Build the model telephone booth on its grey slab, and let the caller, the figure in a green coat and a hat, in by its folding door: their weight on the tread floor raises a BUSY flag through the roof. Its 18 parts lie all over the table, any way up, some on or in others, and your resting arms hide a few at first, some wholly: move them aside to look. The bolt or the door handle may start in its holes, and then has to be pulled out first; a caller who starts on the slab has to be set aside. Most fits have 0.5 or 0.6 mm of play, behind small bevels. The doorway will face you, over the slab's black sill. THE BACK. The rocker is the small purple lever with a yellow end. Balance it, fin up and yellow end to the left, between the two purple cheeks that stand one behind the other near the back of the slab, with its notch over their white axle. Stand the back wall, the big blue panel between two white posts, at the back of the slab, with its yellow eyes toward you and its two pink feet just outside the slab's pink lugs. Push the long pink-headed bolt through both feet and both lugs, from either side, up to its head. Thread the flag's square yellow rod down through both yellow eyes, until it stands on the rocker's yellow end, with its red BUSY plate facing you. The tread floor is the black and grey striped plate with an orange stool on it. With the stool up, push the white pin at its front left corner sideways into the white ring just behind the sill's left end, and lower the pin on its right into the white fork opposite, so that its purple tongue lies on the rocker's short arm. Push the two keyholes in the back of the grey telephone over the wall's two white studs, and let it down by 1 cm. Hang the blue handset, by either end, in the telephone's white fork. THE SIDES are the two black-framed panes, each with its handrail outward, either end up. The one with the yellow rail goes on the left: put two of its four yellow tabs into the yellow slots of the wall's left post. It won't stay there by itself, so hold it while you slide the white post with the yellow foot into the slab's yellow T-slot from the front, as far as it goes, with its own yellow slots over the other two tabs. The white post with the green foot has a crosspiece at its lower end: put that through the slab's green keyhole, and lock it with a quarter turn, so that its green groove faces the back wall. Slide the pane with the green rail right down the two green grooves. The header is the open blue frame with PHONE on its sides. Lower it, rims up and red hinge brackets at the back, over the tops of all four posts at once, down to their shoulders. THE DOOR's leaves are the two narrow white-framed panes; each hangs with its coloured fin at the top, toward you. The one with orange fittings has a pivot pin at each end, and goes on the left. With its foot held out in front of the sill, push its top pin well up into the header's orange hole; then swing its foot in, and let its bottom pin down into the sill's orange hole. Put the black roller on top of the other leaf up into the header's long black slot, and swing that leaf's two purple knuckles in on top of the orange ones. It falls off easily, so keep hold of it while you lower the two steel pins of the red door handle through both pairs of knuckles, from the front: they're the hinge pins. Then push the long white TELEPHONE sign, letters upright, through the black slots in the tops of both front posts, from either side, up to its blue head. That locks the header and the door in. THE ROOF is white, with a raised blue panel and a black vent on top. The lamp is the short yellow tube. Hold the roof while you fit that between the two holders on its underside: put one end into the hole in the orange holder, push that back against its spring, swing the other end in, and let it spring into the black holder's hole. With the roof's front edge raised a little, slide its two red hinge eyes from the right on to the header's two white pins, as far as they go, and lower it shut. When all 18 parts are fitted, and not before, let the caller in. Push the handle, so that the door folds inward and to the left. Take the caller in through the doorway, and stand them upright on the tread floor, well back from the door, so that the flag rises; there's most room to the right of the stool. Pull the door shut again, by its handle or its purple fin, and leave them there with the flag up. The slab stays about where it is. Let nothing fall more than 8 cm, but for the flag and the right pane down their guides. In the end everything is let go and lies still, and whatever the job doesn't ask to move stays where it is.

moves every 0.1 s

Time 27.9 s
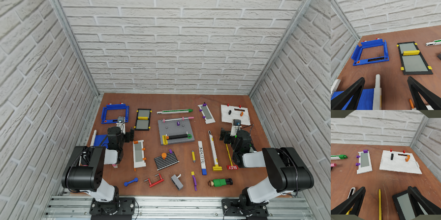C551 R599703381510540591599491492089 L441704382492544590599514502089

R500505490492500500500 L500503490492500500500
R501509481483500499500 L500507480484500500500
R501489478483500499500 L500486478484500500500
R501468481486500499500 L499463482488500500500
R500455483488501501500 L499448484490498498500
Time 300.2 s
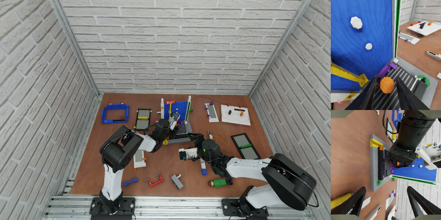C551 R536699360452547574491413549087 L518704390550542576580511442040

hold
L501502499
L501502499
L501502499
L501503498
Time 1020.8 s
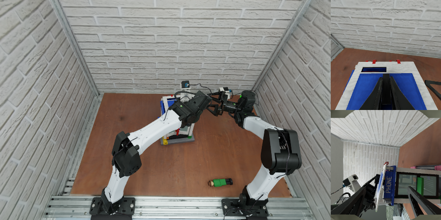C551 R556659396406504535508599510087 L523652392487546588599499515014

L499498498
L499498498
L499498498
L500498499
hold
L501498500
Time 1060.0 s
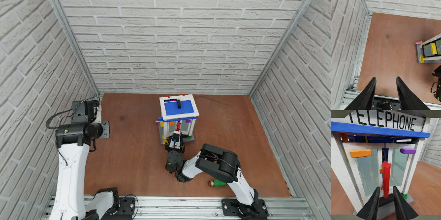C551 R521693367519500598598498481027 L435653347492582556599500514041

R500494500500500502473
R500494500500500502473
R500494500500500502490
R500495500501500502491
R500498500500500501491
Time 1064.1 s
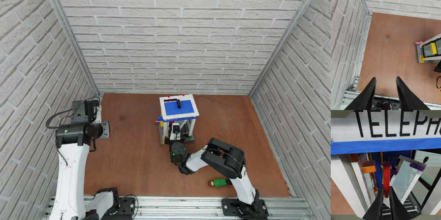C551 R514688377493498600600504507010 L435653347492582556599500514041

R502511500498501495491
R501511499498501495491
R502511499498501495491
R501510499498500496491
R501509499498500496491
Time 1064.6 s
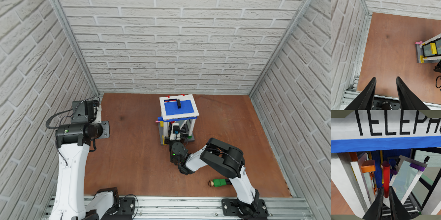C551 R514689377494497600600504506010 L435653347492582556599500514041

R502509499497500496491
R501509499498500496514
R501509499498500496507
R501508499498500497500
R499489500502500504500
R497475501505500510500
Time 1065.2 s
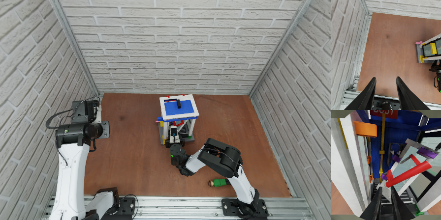C551 R516698377494506600599491506017 L435653347492582556599500514041

R497474501506500510500
R497474501506500510500
R498475502505500509500
R498479502504500508500
R498485495503500505500
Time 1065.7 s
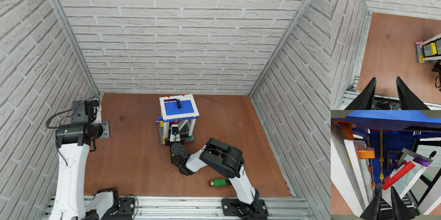C551 R515692377494501600600498506017 L435653347492582556599500514041

R499495488501500503500
R502503480
R501506472
R502508476
R503508479
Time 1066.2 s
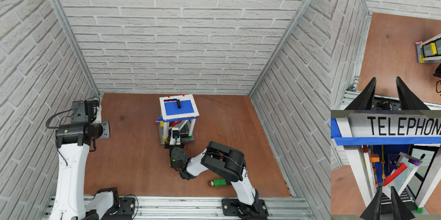C551 R515689371494499600600501506017 L435653347492582556599500514041

R505508483
R504509482498500497500
R503508483
R503508487
R503509488
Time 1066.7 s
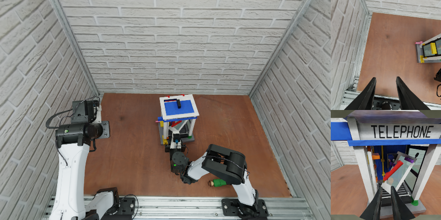C551 R515689366495499600600502506017 L435653347492582556599500514041

R503509488499500497500
R502510487498500497500
R502510487498500497500
R502510489498500496500
R503510492498499496500
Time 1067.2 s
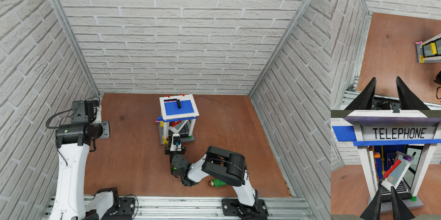C551 R515689363495499600600502505017 L435653347492582556599500514041

R503509495498499496500
R502509496498499496500
R501509496499499497500
R501510496498499496500
R501509496498499496500
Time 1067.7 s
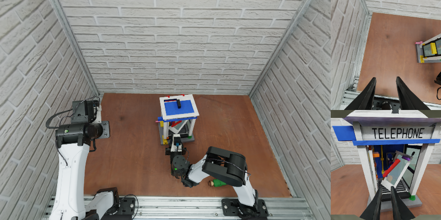C551 R516690362495499600600502505017 L435653347492582556599500514041

R500508497499499497500
R500506499
R500504500
R500504500
R499504500
R499504500
R499504500
R499503500
R499503500
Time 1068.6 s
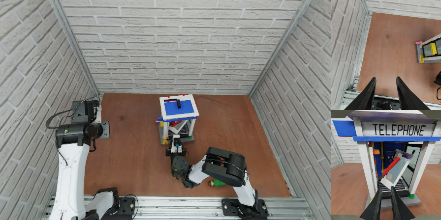C551 R516691361494500600600500506017 L435653347492582556599500514041

R499502500
hold
hold
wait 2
R499497503499498508509
R499495505497495516509
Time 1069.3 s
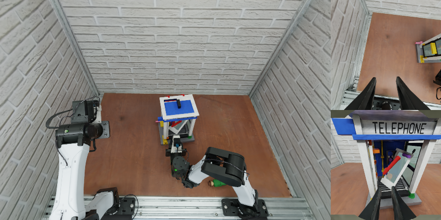C551 R516692361494500600600502506023 L435653347492582556599500514041

R502490507497494521506
R506485509496494523500
R510478511497496525500
R511477511497496525500
R511480510496496524500
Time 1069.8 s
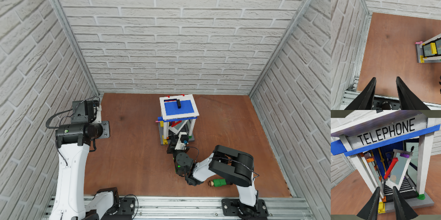C551 R517688364487501599595527512026 L435653347492582556599500514041

R512483509496496523500
R513483509496496522500
R513483508496497521500
R512484507496497519500
R512484506497498518500
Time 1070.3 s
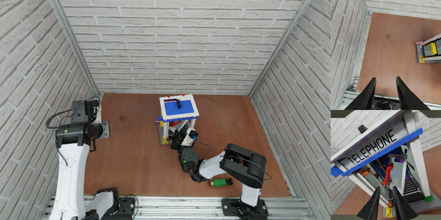C551 R521683366483502598586550514026 L435653347492582556599500514041

R512486505498499513500
R513488504499500509500
R510490504499501506500
R508491503499501504500
R506492503500501503500
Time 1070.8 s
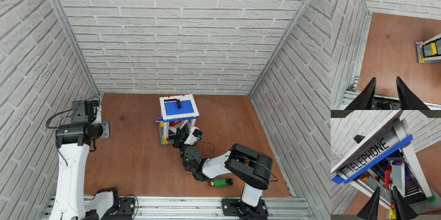C551 R523682367482502598581557514026 L435653347492582556599500514041

R506492503
R506492503
R506492503
R506493502
R503496501
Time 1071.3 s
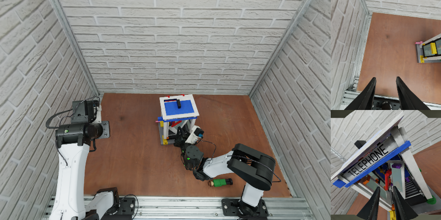C551 R524679367483501598580559513026 L435653347492582556599500514041

hold
R500502500
hold
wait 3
R500501502
R500500504
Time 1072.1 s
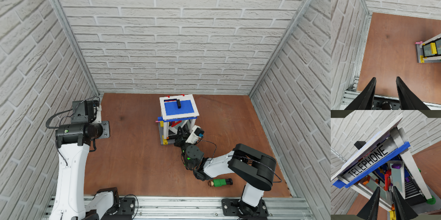C551 R525680368483501598580559513026 L435653347492582556599500514041

R499500506501500499500
R498500507
R496500508502499499500
R495500508
R494500509503499499500
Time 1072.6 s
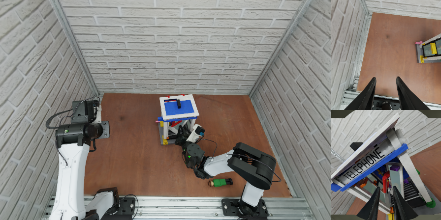C551 R526680370483501599580558513026 L435653347492582556599500514041

R493499509503499499500
R493498510503499499500
R493497511503499500500
R493497511503499500500
R493498510503499499500
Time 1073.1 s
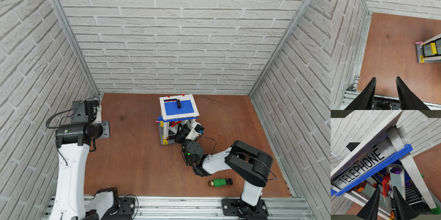C551 R525680373482500598580558514026 L435653347492582556599500514041

R493499509
R493498509
R493498510
R493499510
R494500508
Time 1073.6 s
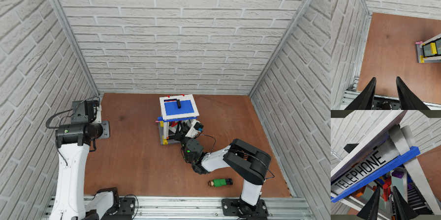C551 R525679376482499598580558515026 L435653347492582556599500514041

R494502505
R495502503
R495502503
R495501503
R495501503
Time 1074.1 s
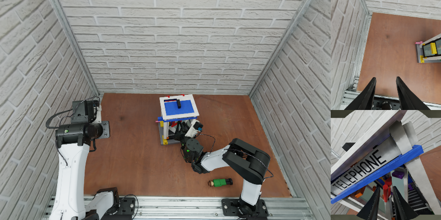C551 R524680376482499598580558516026 L435653347492582556599500514041

R496501502
R498499501
R499498501
R499498500
hold
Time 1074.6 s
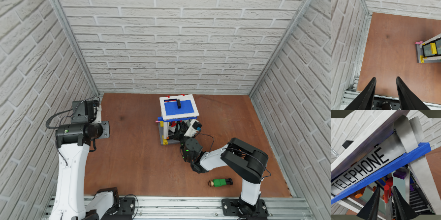C551 R523680377482498598581557516026 L435653347492582556599500514041

hold
hold
hold
R499501500500500500493
R499502501500500501493
R498502501
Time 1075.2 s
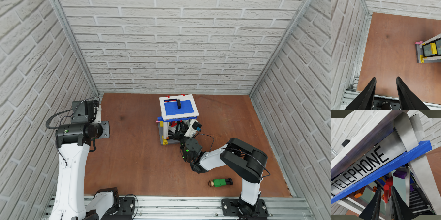C551 R523680377482498598581557516020 L435653347492582556599500514041

R498501502
R499500502
R499500502
R499500501500500501495
R500500501500500501495
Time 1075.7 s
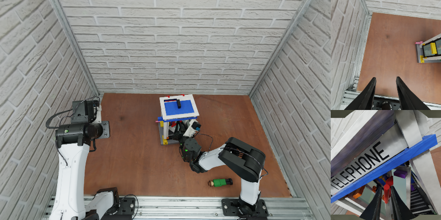C551 R522681377482498598581557516016 L435653347492582556599500514041

hold
hold
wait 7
R500500500500500500494
R500500500500500500494
hold
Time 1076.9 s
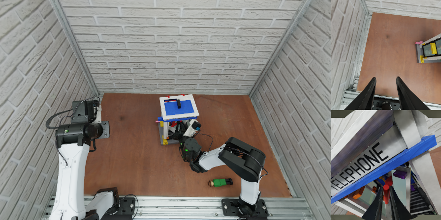C551 R523681378482498598580557516012 L435653347492582556599500514041

hold
hold
R499500500500500500488
R499500500500500500488
R499500500500500500489
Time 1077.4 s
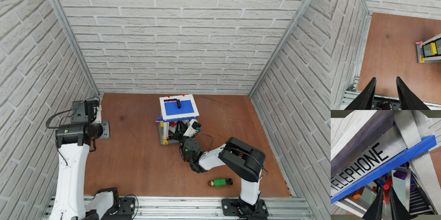C551 R523681378482498598580557516011 L435653347492582556599500514041

R499500500500500500490
R500500500500500500490
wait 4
R500499500
R500498500
R501498500
R501497500
R501496500
R502496501
R502495501
R502494501
R502494501
R503493501
R503492501
R503491500
R504490500
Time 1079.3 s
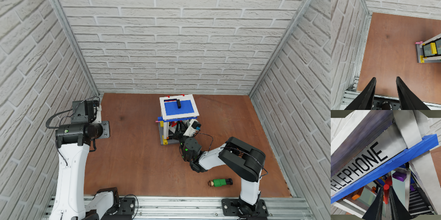C551 R523681378481498598581557516011 L435653347492582556599500514041

R504489500
R504490500
R504490500
R503490500
R503490499
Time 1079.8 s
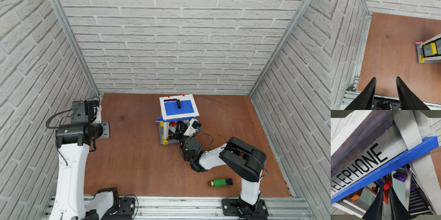C551 R523681378481499598581557516011 L435653347492582556599500514041

R503490499
R503491499
R502495500
hold
R500504500
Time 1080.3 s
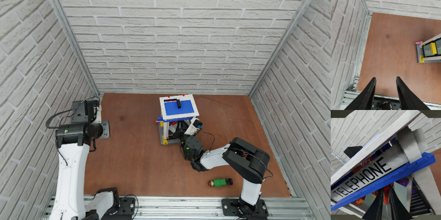C551 R524677378482497598580558517011 L435653347492582556599500514041

R500503499
R500503499
R500503499
R500503499
R500502499
R500502499
R500502499
R500502499
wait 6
R500501499
R500501498
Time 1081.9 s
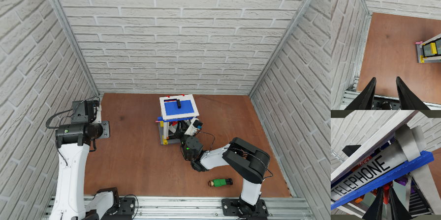C551 R524678378482498598580557516011 L435653347492582556599500514041

R500500497
R500499497
R500498496
R499498495
R499497494
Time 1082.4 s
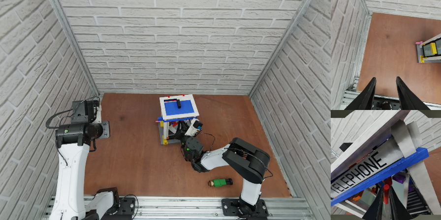C551 R524679378482499598581557516011 L435653347492582556599500514041

R498495493
R499495493
R499494493
R500494492
R500494492
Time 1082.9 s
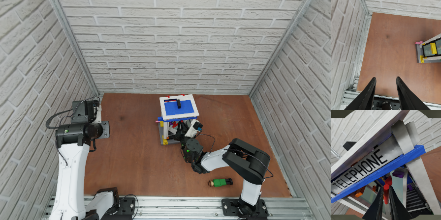C551 R524680376482499598581557516011 L435653347492582556599500514041

R499494492
R499493492
R500492494
R501491496
R501491497
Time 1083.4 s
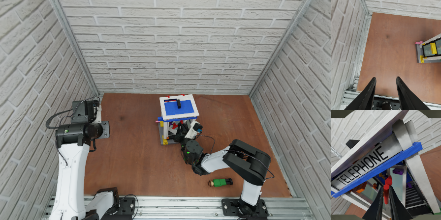C551 R524680374481499598581556516011 L435653347492582556599500514041

R500492497
R500492497
R500491497
R500492498
R500494499
R500497500
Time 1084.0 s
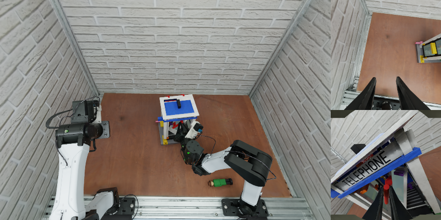C551 R524678374482498598580557516011 L435653347492582556599500514041

hold
hold
R503499494501501501490
R506499487
R507502480501500497490
R507503478500499493490
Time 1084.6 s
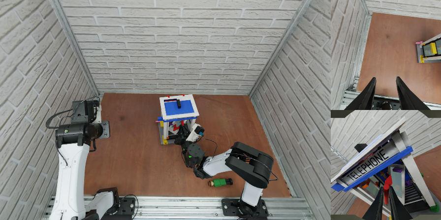C551 R525679369481498598581557517011 L435653347492582556599500514041

R506505481500498488490
R506508484500498484490
R505511488500498481490
R504514490499497479490
R504514491499497479490
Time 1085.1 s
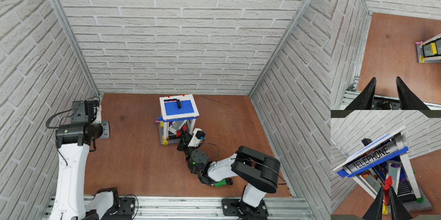C551 R528680363478500598588544519011 L435653347492582556599500514041

R504513491499496478490
R503514490499496478490
R502515490498495478490
R502516490498495478490
R502517490498495478490
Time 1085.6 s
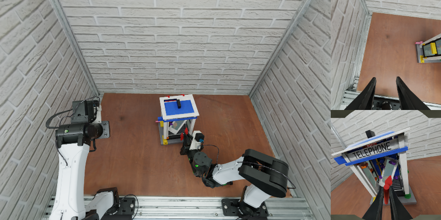C551 R531682359476505597594525522011 L435653347492582556599500514041

R502517490498495479490
R501516491498495480490
R501514493498495483490
R501513493498495484490
R501513492498495485490
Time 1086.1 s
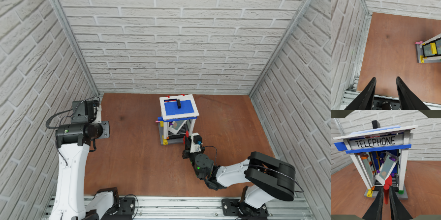C551 R532684356473510596596509526011 L435653347492582556599500514041

R500512493498496487490
R499510494499496490490
R500508495499497492490
R500507496499497494490
R499505497499498495490
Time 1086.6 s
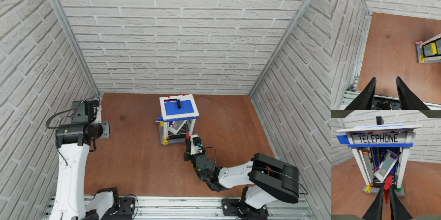C551 R533685354472512595596503528011 L435653347492582556599500514041

R498505498499498496490
R498507498499498496490
R498507499499499496490
R499507499499499496490
R499507499499499497490
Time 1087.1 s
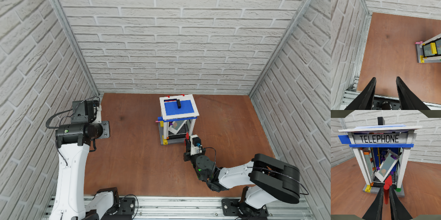C551 R533685354472512595596502528011 L435653347492582556599500514041

R499506500499499497490
R499505500
R499505500
R500504500
R500503500
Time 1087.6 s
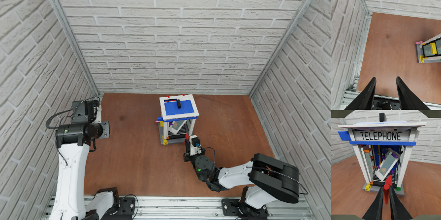C551 R532686354471513595596500529011 L435653347492582556599500514041

hold
hold
hold
hold
R499506499497498493490 L499498501500502505479
R497511498494495485490 L499496502501504511479
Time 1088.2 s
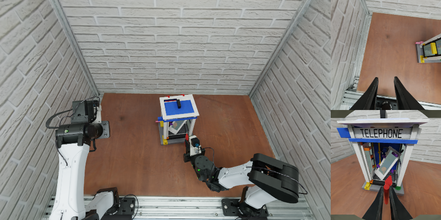C551 R532689354471517594595496530011 L435653347491582556599501514026

R496509497492492479490 L503493508502509516488
R494499498492490478490 L507490513504513521500
R495489499492489478490 L510488518505515523500
R498488499491488476490 L512488521506515523500
R506488496490488474490 L514489522506515523500
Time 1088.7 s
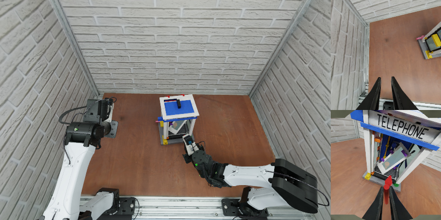C551 R530687352465533588587476544011 L442651351486578560597523494020

R510487493489487473490 L516488522507515523500
R517485487489485473490 L519487521508515523500
R522482484488484473490 L521487521509514523500
R525479481488482475490 L524488520510514523500
R526476480489481476490 L525489520510513523500
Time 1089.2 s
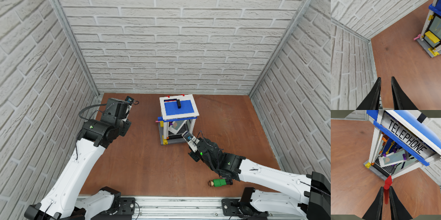C551 R536677349463553576568460561011 L453648357483569570584548474020

R522485486489480478490 L528489519510513523500
R517496493489479479490 L530487519511513522500
R515509498487479480490 L534488518512512522500
R513515498486478481490 L536489516513512522500
R513514496485478484490 L538490513513511521500
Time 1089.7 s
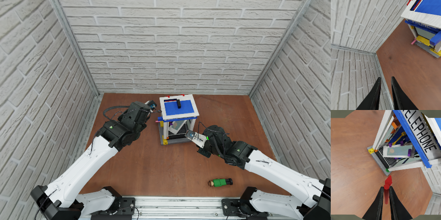C551 R543678350464573558542457580011 L469646362484556581561570463020

R512510494485477488490 L539491511513510520500
R508504493489482493490 L527491509511506515500
R508502492488481495490 L527494506510506514500
R510502491486480497490 L530496504510506514500
R508498495489484499490 L524497503508504511500
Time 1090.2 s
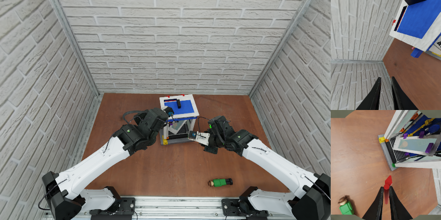C551 R549682350463585538521468592011 L483645363487545588541584463020

R509497493488483502490 L526501503507505510500
R509495489485480504490 L525501503508504510500
R512490491483479509490 L529503502509505511500
R513487491483479512490 L534505502509506512500
R512481490485480518490 L534505503509505512500
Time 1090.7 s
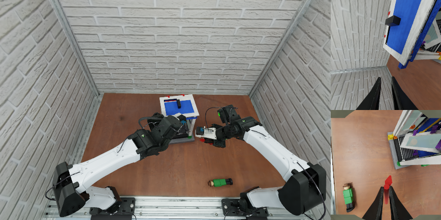C551 R555682352454588515505485599011 L495648363491538592525590465020

R510475492487482523490 L533503503510505512500
R508471504492487527490 L533504502510504511500
R505470514496491529490 L532505501511504511500
R500475509498494523490 L523502501509502508500
R496481516499497523490 L521502501508502507500
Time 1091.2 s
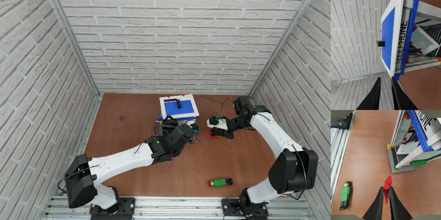C551 R561677360433574505499491600011 L508652363494529595508595471020

R494485523500499523490 L521502501508502507500
R494488526499501522490 L520503500508502506500
R500490533501503524490 L525510499508503508500
R503489536502503526490 L528511499509503509500
R508490541503504528490 L531514500510504510500
